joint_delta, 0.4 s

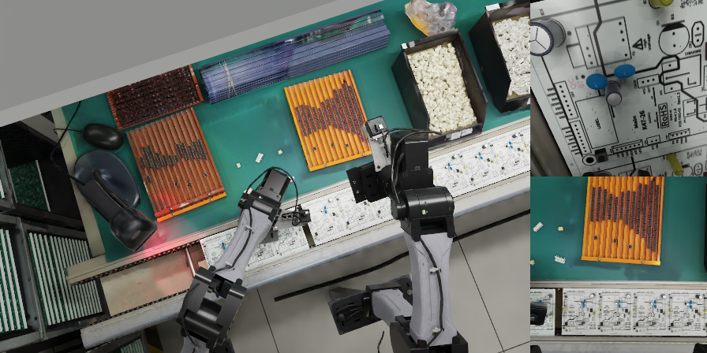R joints -13 77 98 -83 -5 -13, 280 -277 316, 46 -2 -89, 1 -100 2, 92. L joints -44 121 85 -55 4 57, 265 -37 13, -8 -1 -100, -98 20 8, 26. Camera 149 -5 1337, 18 -6 -98, -33 -94 0

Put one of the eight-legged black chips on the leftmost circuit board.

L559455604366476419500
